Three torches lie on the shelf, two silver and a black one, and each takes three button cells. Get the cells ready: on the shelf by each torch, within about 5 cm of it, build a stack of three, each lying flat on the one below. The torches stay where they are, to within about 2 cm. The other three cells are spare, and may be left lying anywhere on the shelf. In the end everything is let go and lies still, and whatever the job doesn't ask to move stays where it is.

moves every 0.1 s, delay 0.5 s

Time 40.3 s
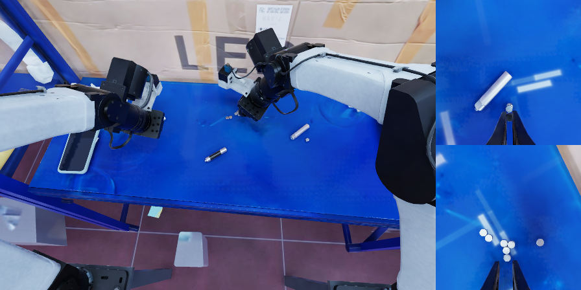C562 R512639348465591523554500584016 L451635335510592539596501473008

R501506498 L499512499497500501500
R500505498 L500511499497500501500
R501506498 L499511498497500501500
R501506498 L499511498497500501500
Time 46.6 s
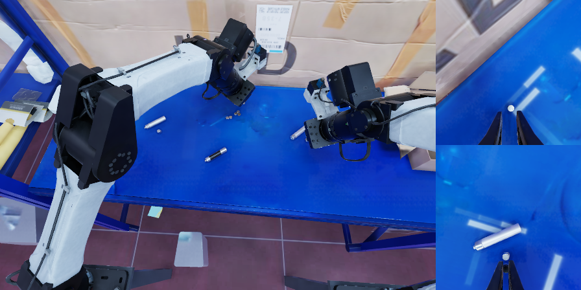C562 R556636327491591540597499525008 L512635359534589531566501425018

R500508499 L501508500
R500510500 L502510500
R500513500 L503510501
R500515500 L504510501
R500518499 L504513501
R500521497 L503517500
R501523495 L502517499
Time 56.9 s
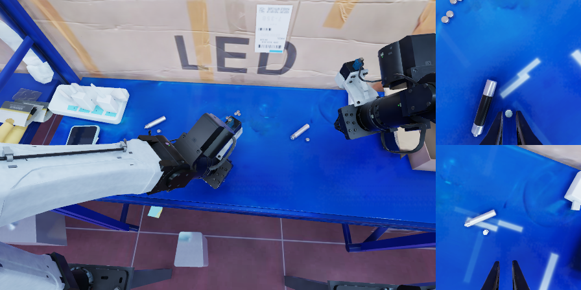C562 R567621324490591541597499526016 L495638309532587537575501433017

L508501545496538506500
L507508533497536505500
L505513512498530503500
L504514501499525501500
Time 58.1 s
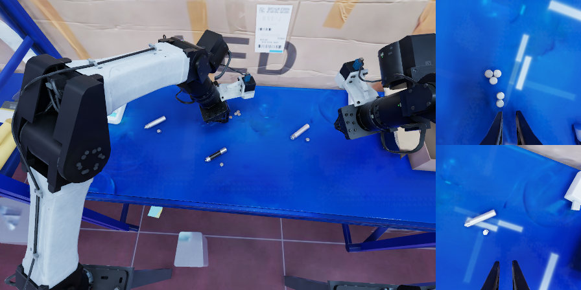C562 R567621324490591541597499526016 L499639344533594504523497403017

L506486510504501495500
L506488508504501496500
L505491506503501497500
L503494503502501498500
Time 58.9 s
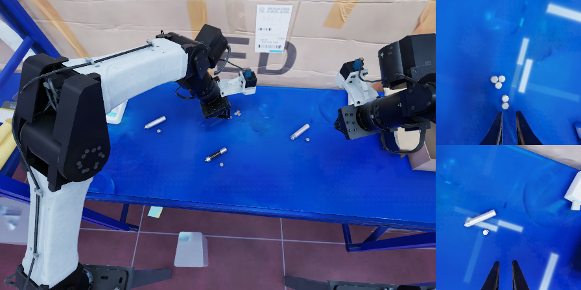C562 R567621324490591541597499526016 L500636345536593506520498402017

L500497501
L500497501
L500497500
L499498500
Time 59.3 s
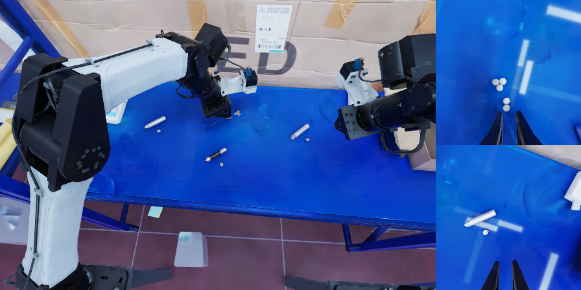C562 R567621324490591541597499526016 L501636346538592507519499402017

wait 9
L500504500
L500509500
L500513500
L500516500
L499519499
L499520499
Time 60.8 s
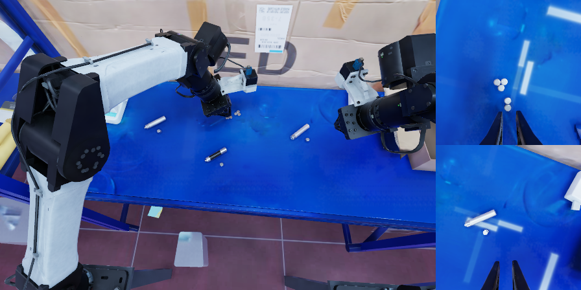C562 R567621324490591541597499526016 L501635346538592507519500402017

L499522500
L499521499
L499521499
L498521497
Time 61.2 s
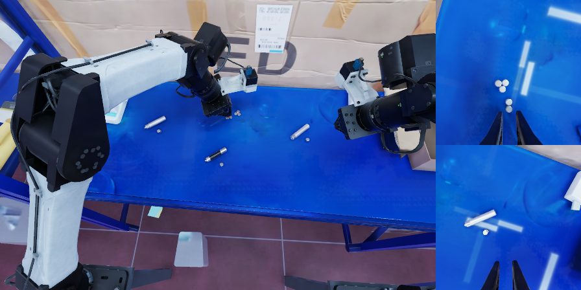C562 R567621324490591540597499526016 L501636347539592508519500402017

L498520497498500502500
L498521496497500502500
L498520496497500502500
L498518497497500502500
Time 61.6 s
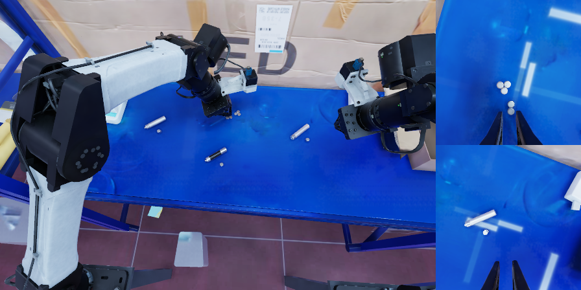C562 R567621324490591540597499526016 L501636347539592509519502402017

L498516497498500502500
L498514497
L499508498
hold
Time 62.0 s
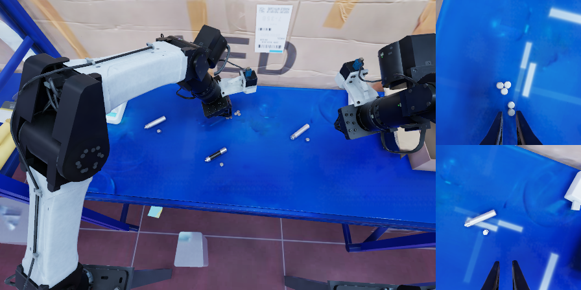C562 R567621324490591540597499526016 L501637347539591509519502402017

hold
hold
L500500501500500500491
L500500501500500500491
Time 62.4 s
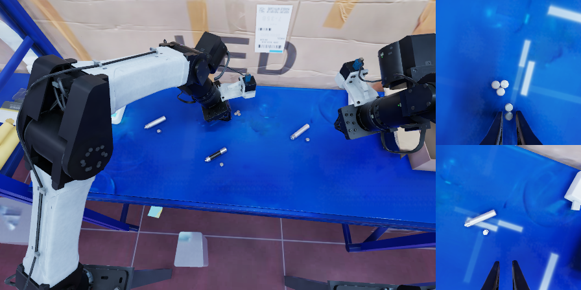C562 R567621324490591540597499526016 L501641346538592507519500402017

L500500500500500500495
hold
hold
hold
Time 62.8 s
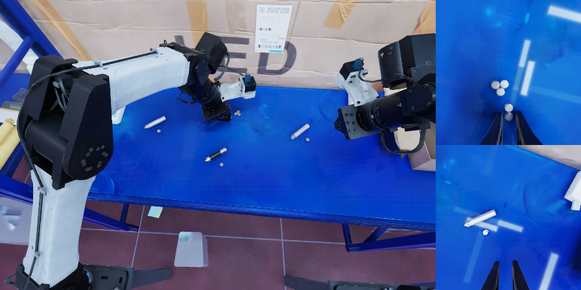C562 R567621324490591540597499526016 L501641347538592507519500402015

L501487502502500499500
L502474503504501497500
L504457505507500495500
L505441507509500492500
L503435495509495493500
L501435483507490494500
L497447463504483496500
L496461452501478498500
L496473441500473499500
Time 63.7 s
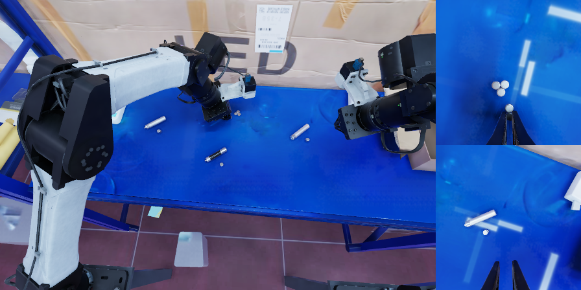C562 R567621324490591540597499526016 L501640347539592508519501402008

L495477440500470499500
L493484445501468498500
L493490452502467497500
L495505470503469496500
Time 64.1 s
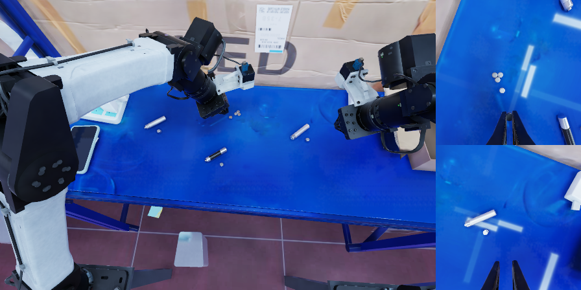C562 R567621324490591540597499526016 L498627337539591515529503404008

L496517485503471496500
L499518500504475496500
L501513507504479496500
L504506510504484496500
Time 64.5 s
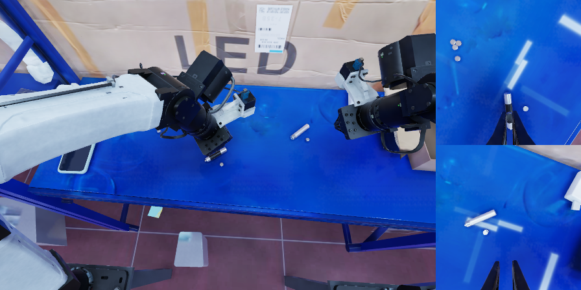C562 R567621324490591540597499526016 L496627314530593518550501413008

L504504507504489496500
L502501504503493497500
L501498502503495498500
L501497502503496498500
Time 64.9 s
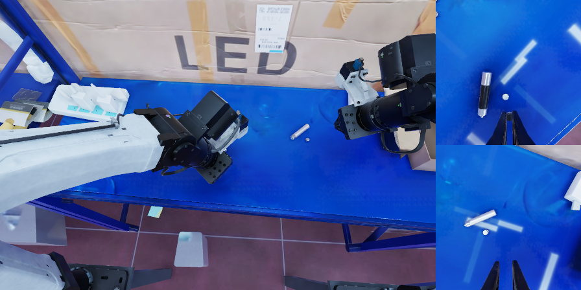C562 R567621324490591540597499526016 L494634308525594524568501427008

L501497501502497498500
L501497501502498499500
L500497500502498499500
L500497500
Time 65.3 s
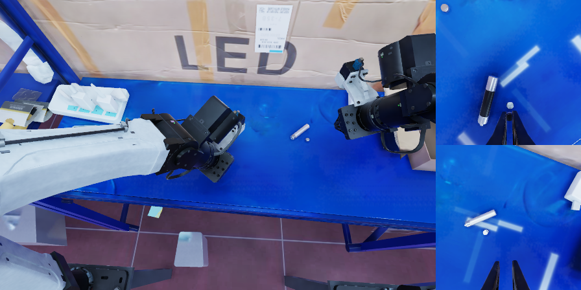C562 R567621324490591540597499526016 L494636309524593526573500432008

L500497500
L501495501
L501494502
L501495501
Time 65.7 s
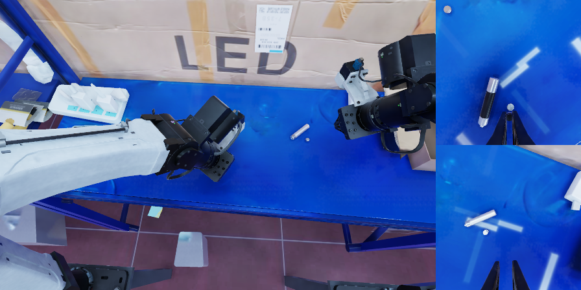C562 R567621324490591540597499526016 L495636309524593527574500433008

L501495501
L501495500
L501496500
hold
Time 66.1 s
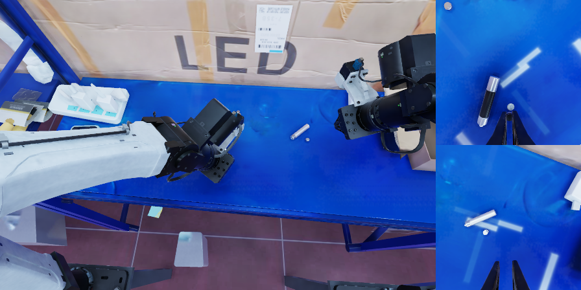C562 R567621324490591540597499526016 L494637309524593528575501433008

hold
hold
hold
L500504500
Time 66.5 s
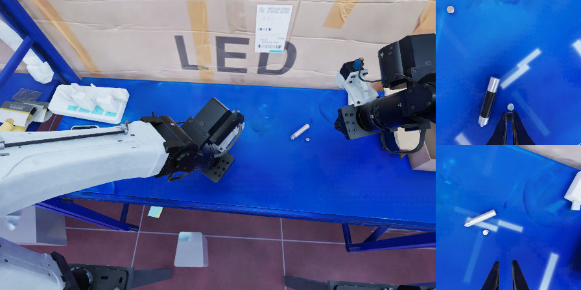C562 R567621324490591540597499526016 L495636309525592529575501434008

L501507500
L501510500
L502513500
L502515500
L501516500
L500516500
L499515499
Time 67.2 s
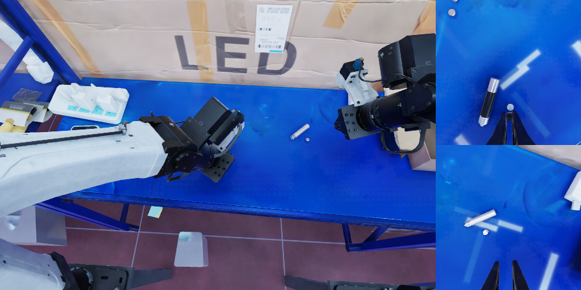C562 R567621324490591540597499526016 L495636310525592529575501433008

L499513500
L499513499
L498513499
L498513499498500502500
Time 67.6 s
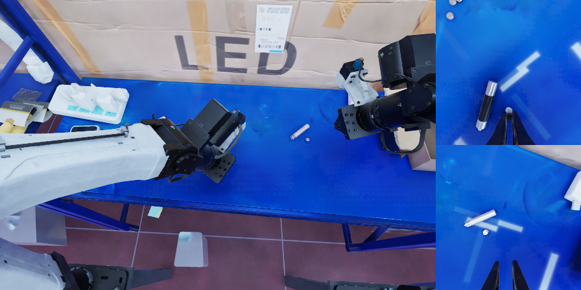C562 R567621324490591540597499526016 L496637310527591530574501433008

L498511499
L498506499
hold
hold
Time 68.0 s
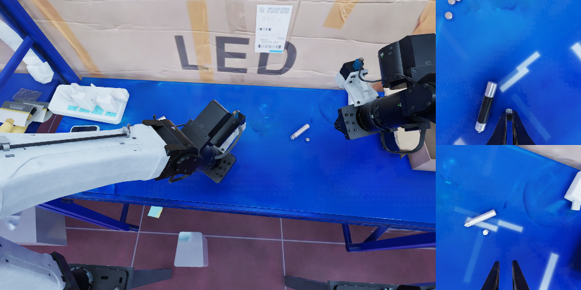C562 R567621324490591540597499526016 L496637310527591530574501433008

hold
L500500500500500500511
L500500500500500500511
L500500500500500500507
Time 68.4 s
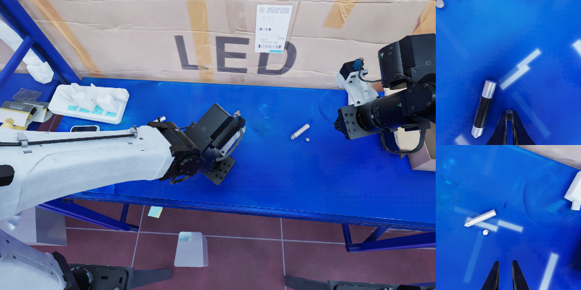C562 R567621324490591540597499526016 L495640309525592529574501433008

hold
hold
hold
L501491501502500498500
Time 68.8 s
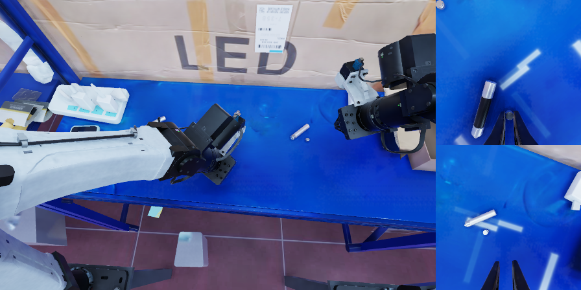C562 R567621324490591540597499526016 L496640310525592529574501433018

L503482503503500496500
L505469505506500494500
L508456507508500491500
L509454520507499493500
L508459532504498496500
L510469549500497500500
L508479560498497502500
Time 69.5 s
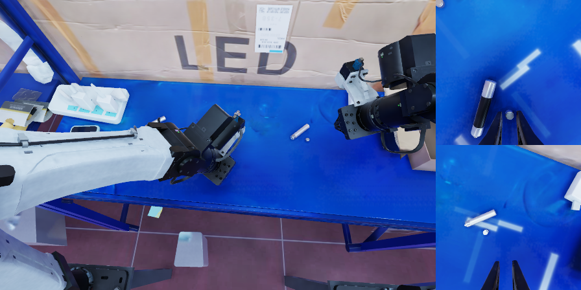C562 R567621324490591540597499526016 L496639310526592530574501433018

L505494562495498505500
L503503559493499507500
L503512547493500506500
L502519537493501505500
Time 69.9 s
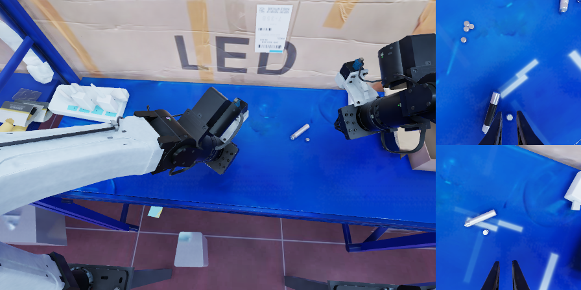C562 R567621324490591540597499526016 L500626318531587537576500435018

L498525516493501505500
L499525506494502504500
L499517499496502502500
L501508500
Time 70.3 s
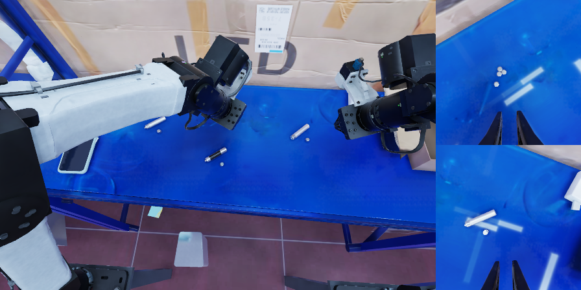C562 R567621324490591540597499526016 L502625339527589537580501440018

L501501501
L502500501
L502500501
hold
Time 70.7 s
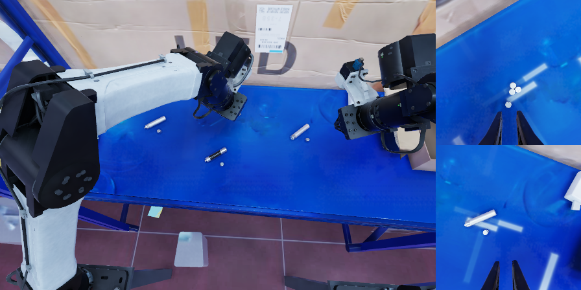C562 R567621324490591540597499526016 L502634346521592532581502441018

hold
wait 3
L500500502
L500499503
L500498503
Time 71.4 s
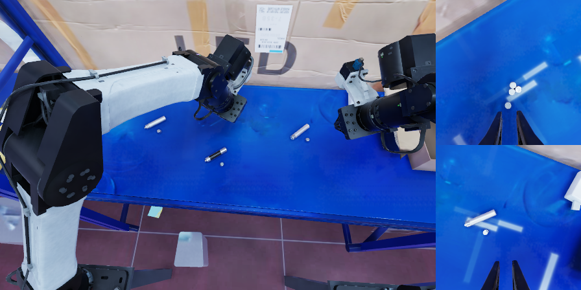C562 R567621324490591540597499526016 L503635345521593531580501441018

L501497502
L501497502
L501497501
L501498500
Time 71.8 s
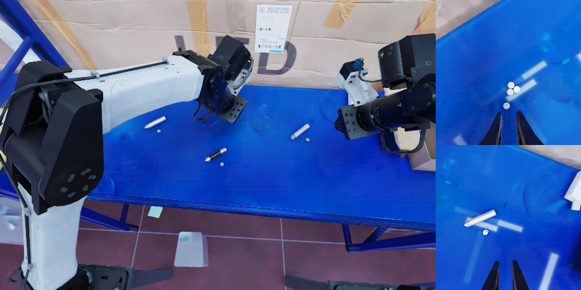C562 R567621324490591540597499526016 L503635345522593530580501440018

hold
hold
L500504501
L500508501
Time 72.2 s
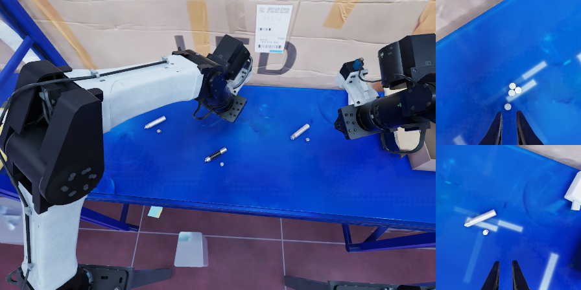C562 R567621324490591540597499526016 L503635346522593531580501440018

L500511501
L499515501
L498516500
L497518498
L496518498
L496517497
L495515496
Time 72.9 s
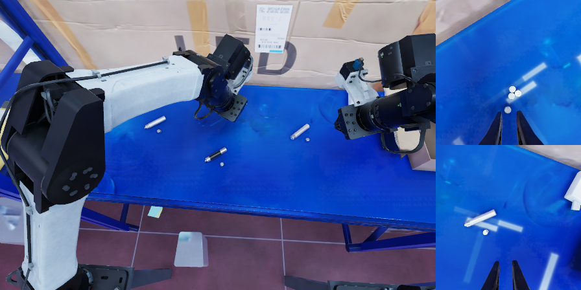C562 R567621324490591540597499526016 L503636347523592532580501440018

L495512496
L495511495
L495510495
L495510495
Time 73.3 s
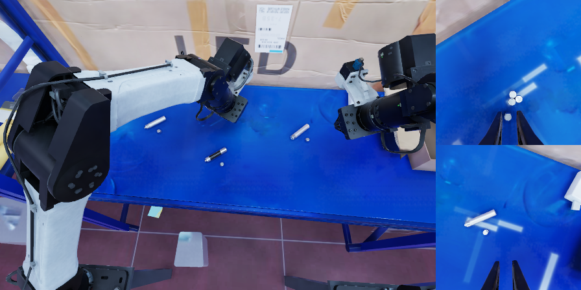C562 R567621324490591540597499526016 L504638348524592532580501440018

L495509496
L497506498
L498503499
hold
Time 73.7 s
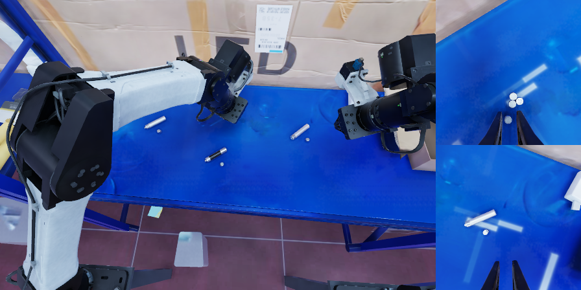C562 R567621324490591540597499526016 L504639348524592532580501440018

hold
hold
L500500499500500500489
L500500499500500500489
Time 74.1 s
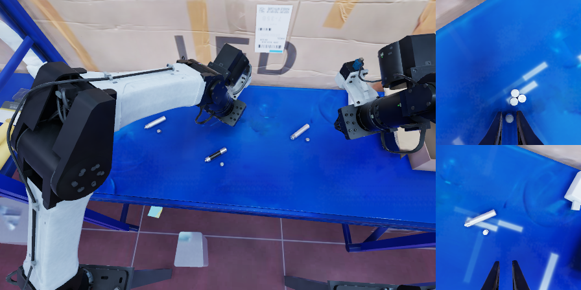C562 R567621324490591540597499526016 L503641347522592531580501440018

L500500498500500500495
hold
L500500498
L499500498
